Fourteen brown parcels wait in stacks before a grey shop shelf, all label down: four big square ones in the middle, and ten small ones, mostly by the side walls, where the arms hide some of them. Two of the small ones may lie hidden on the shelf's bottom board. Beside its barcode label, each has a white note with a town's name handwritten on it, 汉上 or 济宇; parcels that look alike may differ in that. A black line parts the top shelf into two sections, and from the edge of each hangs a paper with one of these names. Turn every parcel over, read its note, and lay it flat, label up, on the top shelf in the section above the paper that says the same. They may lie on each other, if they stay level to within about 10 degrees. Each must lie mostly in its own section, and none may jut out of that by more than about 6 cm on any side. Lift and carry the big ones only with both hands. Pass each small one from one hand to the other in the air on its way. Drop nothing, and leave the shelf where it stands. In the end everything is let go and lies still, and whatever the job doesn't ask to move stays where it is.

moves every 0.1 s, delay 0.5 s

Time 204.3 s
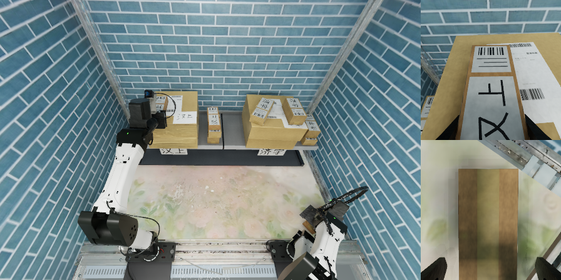C550 R623716304534591523559499419091 L441627392500541591600501499055

R503497504503501498500 L500502495
R503498503502501499500 L500500495
R501499502 L500500495
R500500501501501500460 L500499496
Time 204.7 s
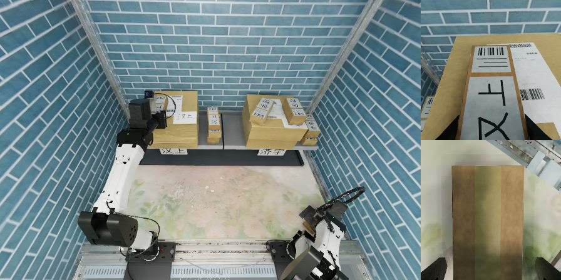C550 R623719305534591523559499419091 L441627392500541591600501499064

R500499501501501500460 L500500497
R500500500500501500460
R500501500500500500460
R500500500500500500460
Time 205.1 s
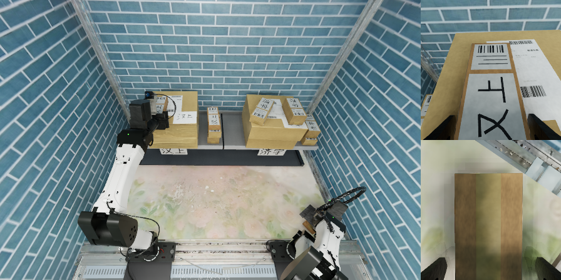C550 R624718305535590525558500419091 L441628392500542591600501499072

R500500500500500500460
L504501487497502498500
L507502473494503496500
L513489456496507488500
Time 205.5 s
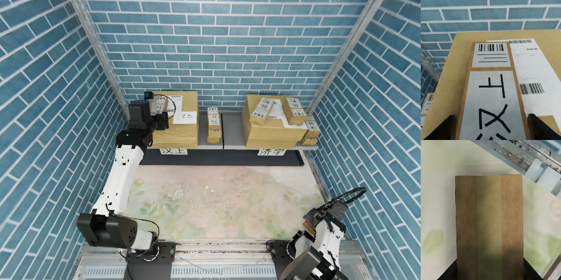C550 R625718306535590525557500418056 L441628391500542591600501499072

L519475445500511481500
R495491497498496502490 L530478439501516470516
R489482495496492504490 L538488437501520463516
R490471500499484497490 L545513444496522461508
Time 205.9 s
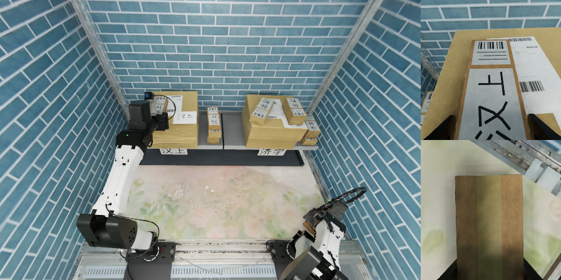C550 R625718306535590525557500418056 L441629389500543590600501499072

R495461507505477488490 L552526451494523461500
R495459515510471480490 L556530459495524462500
R493459520512468476490 L556527462496523462500
R488459527513466475490 L558522462498525462500
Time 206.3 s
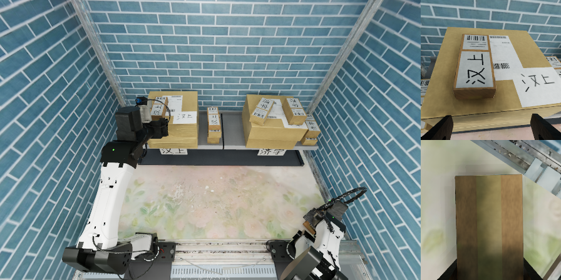C550 R624717305534591524558499419056 L447620368520538590597480487087

R484460531513465475490 L557517462500525462500
R477461536513464474490 L555516462500526462500
R475459539514464473490 L553516461500527463500
R471457541516464473490 L546510464500526465500
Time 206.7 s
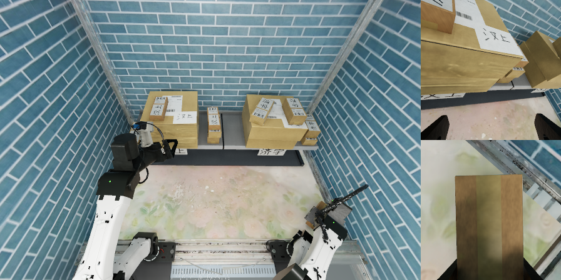C550 R623707308542582538572496430056 L459633353546536581583449475087

R472454540518466473490 L540504466500525467500
R468451539521466472490 L531496474500521471500
R464448538523466471490 L525493478500519474500
R458446535525466471490 L517492493500512480500
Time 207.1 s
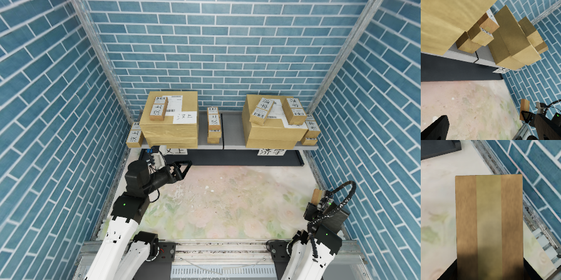C550 R618695316544564563588483456056 L476648339573520565553423465087

R455444533527466471490 L512494503499507484500
R452443528530467471490 L518493507500505491500
R450441523532468472490 L526494505500506495500
R445441519533468472490 L521492502502505497500
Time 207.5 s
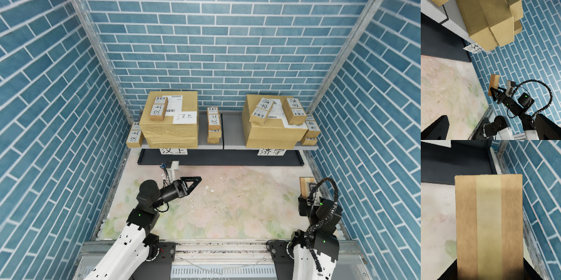C550 R608686328529546584593465487056 L488659329588501547520409464087

R444441515534468472490 L510486505504501497500
R442442510536469473490 L501482507506498497500
R442443505538470474490 L501484506505499497500
R439444500540470474490 L501486504505499497500
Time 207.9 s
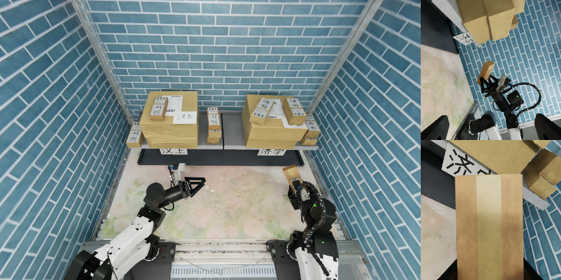C550 R593677337503524597582443511056 L494663329592495539507404472087

R440445496542470475490 L501486504504500498500
R441450493542471477490 L501489504503500498500
R441454490543471478490 L501494503
R440458488543470480490
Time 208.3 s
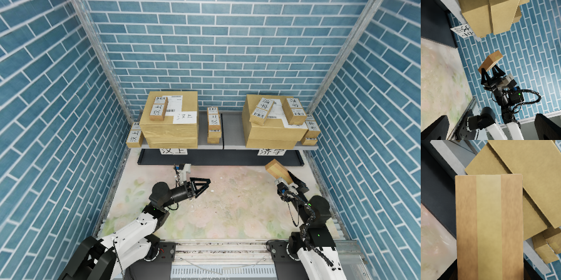C550 R575669343473507596559423522056 L498664329593495536506404473087

R440459487544470481490 L500502500
R441458488545470484490
R442458489545470487490
R447462491542472490490
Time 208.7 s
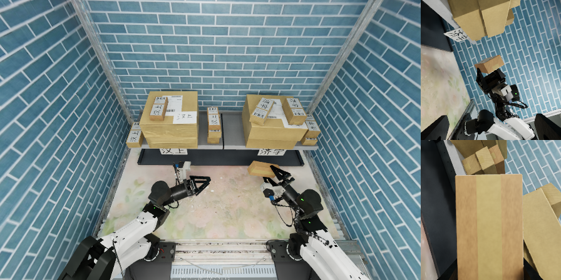C550 R556664344443496582532407517056 L498660330593492536504405469087

R452470494537474492490
R463475497528481495490
R472480501521487497490
R484483499515492499490
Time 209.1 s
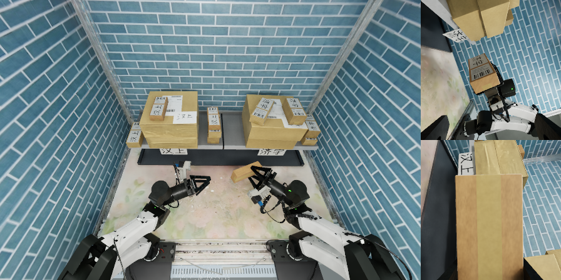C550 R535664344416493555507400499056 L498660330593491536503405469087

R491485499511495501490
R495486498508497501490
R496486499507498502490
R497486500507499502490
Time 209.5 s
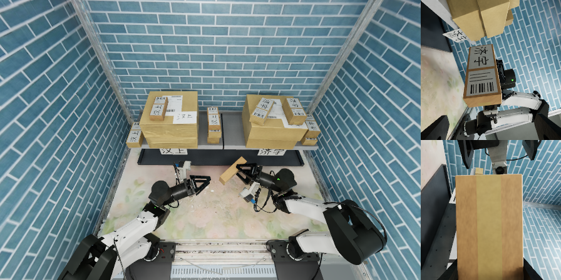C550 R523662344406491534502402479056 L498660330593491536503405469087

R497486500507499502490
R498488500506499502490
R498493500503499501490
R499498500
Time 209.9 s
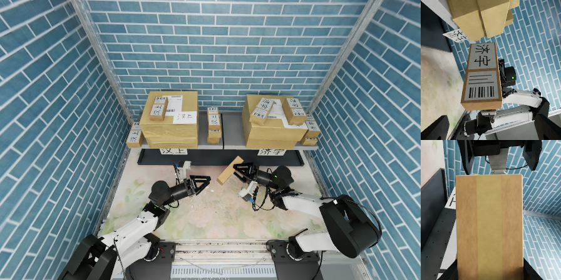C550 R520661344405491529502403474056 L498660330593491536503405469087

hold
hold
hold
L507496507502496499500
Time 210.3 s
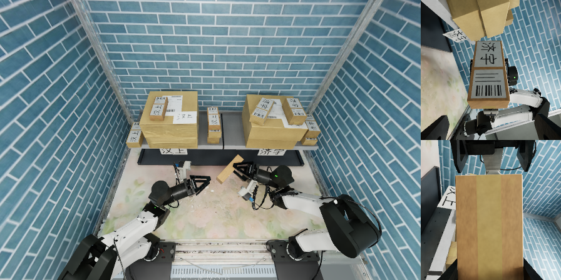C550 R520658344405488528503405469056 L498660330593491536503405469087

L514491514504493497500
L528492518503494497500
L537488522504495497500
L535485518505497497500
L529485514505499498500
L516485510505498498500
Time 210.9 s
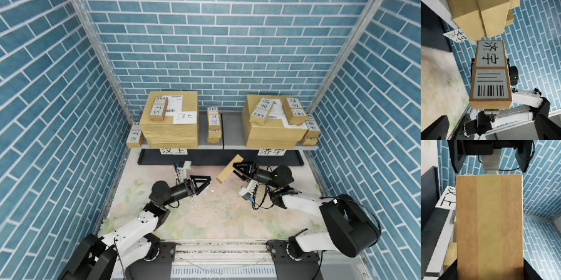C550 R520658344405487527504405468056 L499661330593492536504405470087

L508487507505498498500
L503489505505498498500
L502491504504498498500
L502491504504498498500
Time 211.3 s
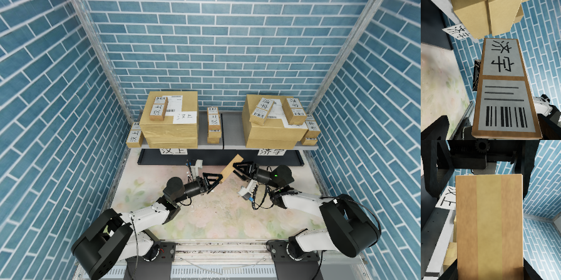C550 R520658344405487527504405468056 L511663333593494536504404473087

L502491504504498499500
L502492503504498499460
L502494502503499499460
L501497501501499499460
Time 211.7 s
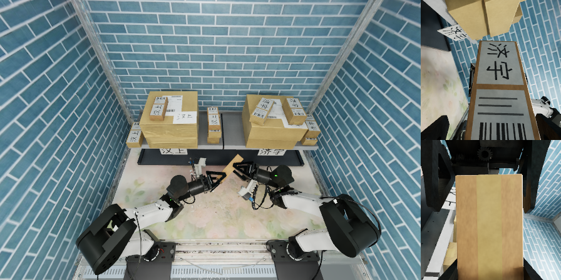C550 R520658344405487527504405468056 L513662334593493536504404472087

L500500501500500500460
L500500501500500500460
L500500501500500500460
hold
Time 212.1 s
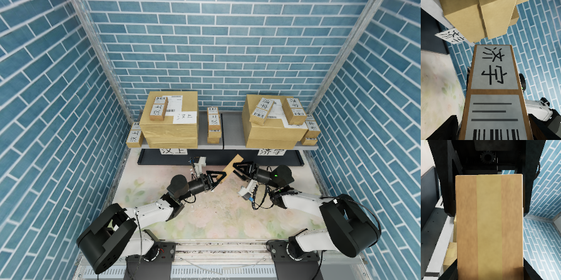C550 R520658344405487527504405469056 L514660335593491537503405469062

hold
hold
hold
R500500500500500500533
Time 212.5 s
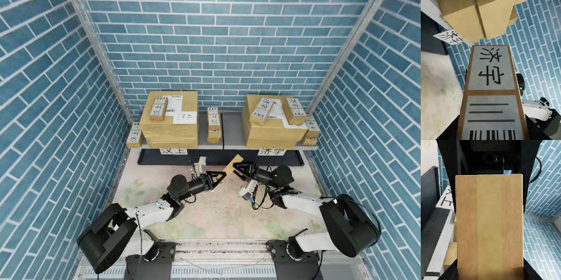C550 R520658344405487527504405468056 L514660335593491537503405469055

R500500500500500500533
R500500500500500500528
hold
R511503494497498500500
R521506489494496500500
R536513490484502501500 L489511500498497505490
R547519495474509502500 L479523501497493510490
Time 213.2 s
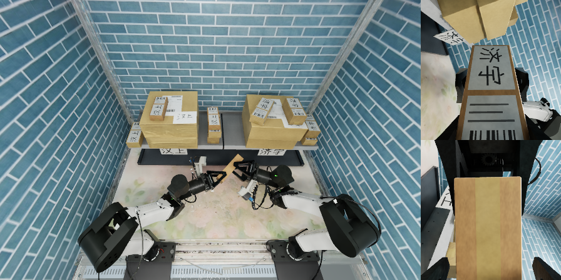C550 R520658344405487527504405469087 L514660336593491537503405469055

R549515501464515506500 L483526505498488518490
R546513507456518508500 L491528510499484526490
R546509514452521511500 L499515518501482531490
R548508519450523512500 L502501523503482534490
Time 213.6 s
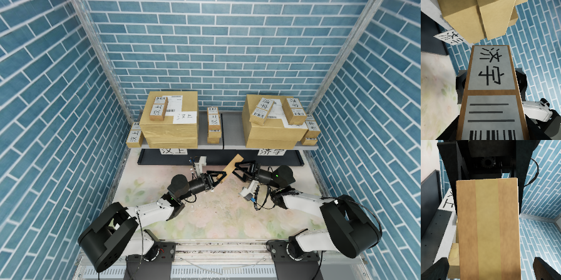C550 R522659343404488526504404473087 L514660336593491537503405469055

R550508523449524513500 L497483529506480535490
R551503524450525514500 L492476532507478537490
R551498522453525515500 L490469534507477539490
R551497519455525515500 L489468537506477540490
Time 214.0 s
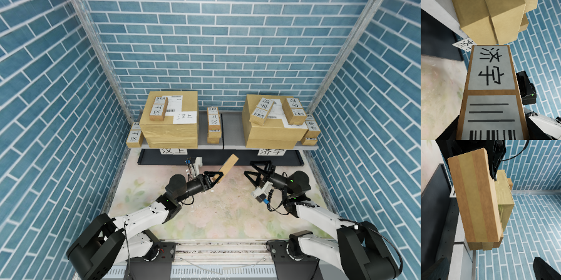C550 R537657343410491543509400497087 L511662337588503546519407468055

R547496516459522514500 L489473539504477540490
R543495514464521513500 L488477538504477540490
R533494511474515510500 L490482538504477540490
R526493509483511507500 L492483538504477539490
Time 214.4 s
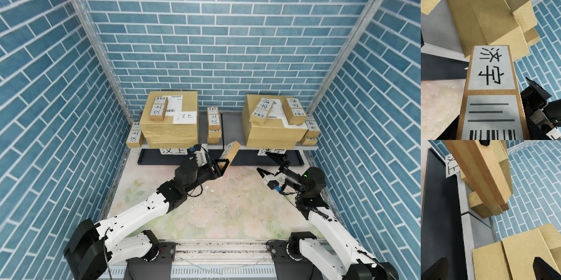C550 R553652350424500565525408530087 L514647347576517563548420464055

R516499504489507504500 L500497543504477537490
R509503501493504502500 L508510546504477535490
R504506499495502501500 L515538543502481530490
R504505499496502501500 L518559538499484525490
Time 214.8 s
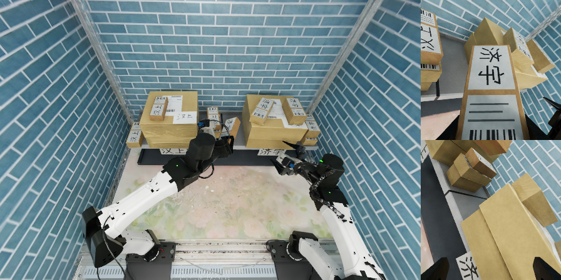C550 R567643357440514579546425548087 L515627360553527580576442470055

R504503499497502501500 L513574529497488521490
R504502499 L511572524498490516490
R503501500 L506567516498492512490
R502499500 L504567511498493511490
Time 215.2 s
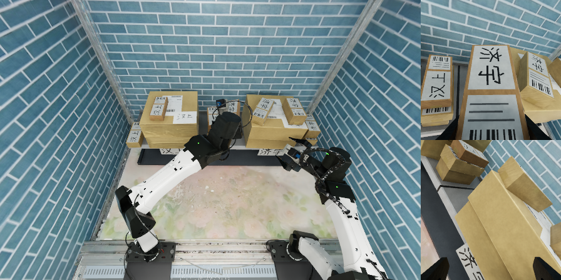C550 R572641359445519581552431551087 L520620376527531591593468483055

L500561505496495510490
L497555500496497509490
L496536497497498506490
L496521497499498504490
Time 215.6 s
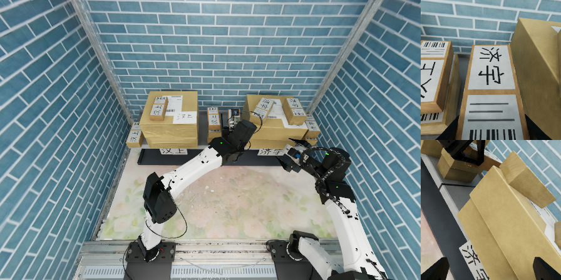C550 R572642358446521581553433553087 L526642386510538592599489494055

L497510499500497502490
L497508498500497502490
L496510498499497503490
L497511497499498503490
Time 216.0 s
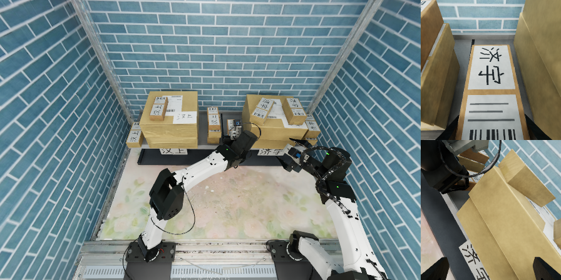C550 R573642358446521581553434553087 L526660388504542590600498497055

L497511497499498503490
L498510498498499502490
L499507499
L499504499
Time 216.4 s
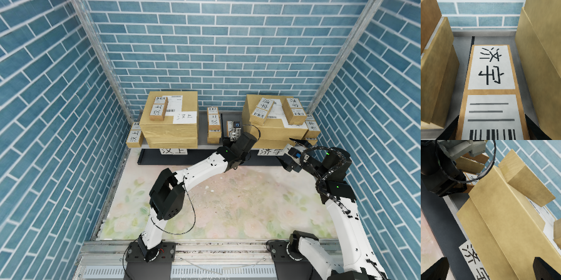C550 R573642358446521581553434553087 L526661388503542591600498497055

L499503499
L499502499
L499502499
L499502499
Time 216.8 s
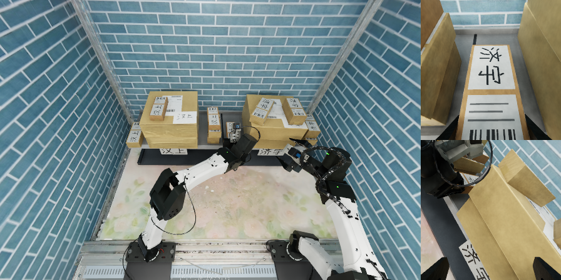C550 R573642358446521581553434553087 L526663387502542591600500498055

hold
hold
hold
hold
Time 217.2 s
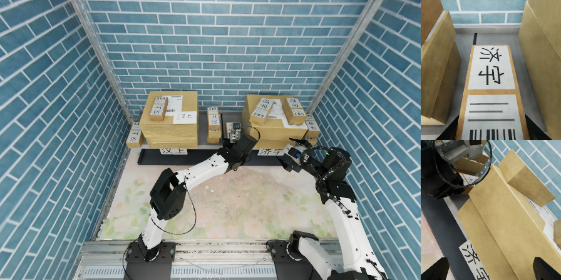C550 R573642358446521581553434553087 L526663387501543590600500499055

L501508501
L502516502500500498490
L501522501499499499490
L502521502
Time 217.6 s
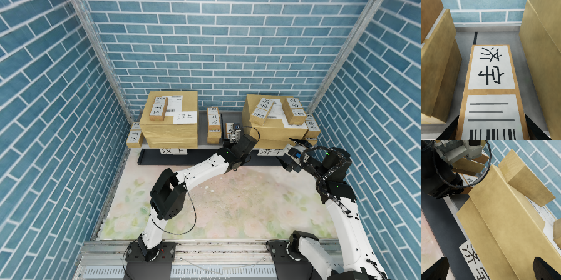C550 R573642358446521581553434553087 L525663387501543590600500499055

L502514502500500498490
L501510501500500499490
L500509501
L500509500
L500508500498501502518
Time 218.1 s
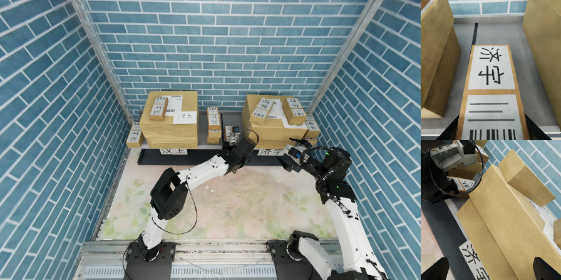C550 R573642358446521581553434553087 L525669386500545589600502499055

L500508500498501502518
L500508500498501502516
L500507500
L500506500
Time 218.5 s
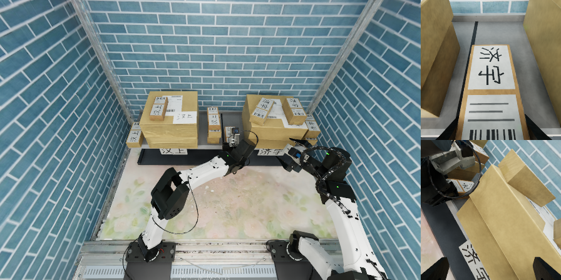C550 R573642358446521581553434553087 L525670387500544590600500500055

L500504500
L500502500
hold
L496498489499499501500
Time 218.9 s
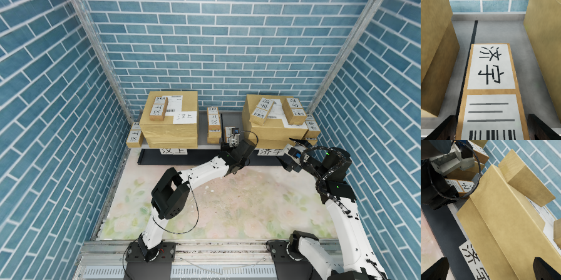C550 R573642358446521581553434553087 L525671387500544590600501500072

L491495478498497501500
L492485460499497501500
L493475445499499502500
L488468441500501500508
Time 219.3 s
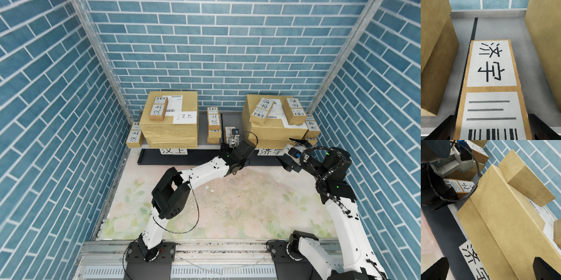C550 R573642358446521581553434553087 L525672387499545589600502500072

L479458447503502497508
L467461466505498495500
L464468482505496495500
L475478493505495496500
L485485498504496498500
